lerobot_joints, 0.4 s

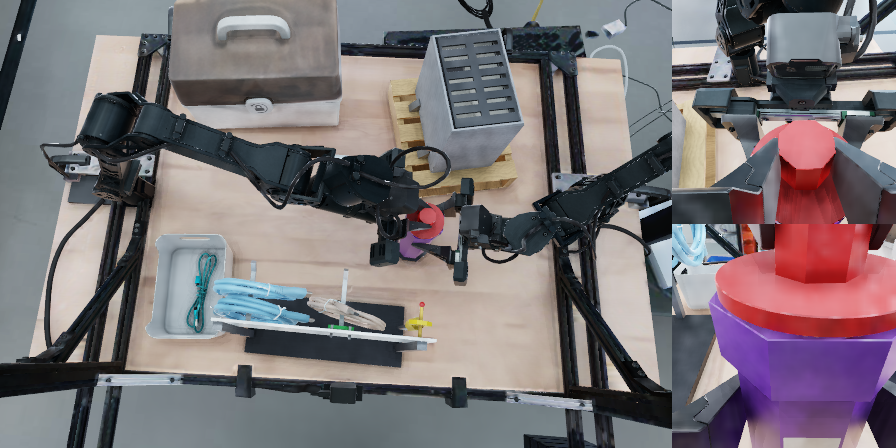R joints 31 73 19 35 35 11, -86 -123 141, 9 96 -27, 100 -10 1, 54. L joints -10 114 92 -7 -7 -2, -86 -117 214, -3 -87 -49, -100 5 -1, 26. Camera -307 12 942, 27 2 -96, 5 -100 0
{"right_j1.pos": 31.5, "right_j2.pos": 73.4, "right_j3.pos": 18.6, "right_j4.pos": 35.3, "right_j5.pos": 34.6, "right_j6.pos": 11.3, "right_grip.pos": 68, "left_j1.pos": -10.1, "left_j2.pos": 113.6, "left_j3.pos": 91.7, "left_j4.pos": -7.1, "left_j5.pos": -7.0, "left_j6.pos": -2.3, "left_grip.pos": 32}

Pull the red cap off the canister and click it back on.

{"right_j1.pos": 31.5, "right_j2.pos": 73.1, "right_j3.pos": 18.8, "right_j4.pos": 34.6, "right_j5.pos": 34.4, "right_j6.pos": 11.4, "right_grip.pos": 17, "left_j1.pos": -10.1, "left_j2.pos": 113.0, "left_j3.pos": 96.3, "left_j4.pos": -12.5, "left_j5.pos": -7.2, "left_j6.pos": -2.3, "left_grip.pos": 0}
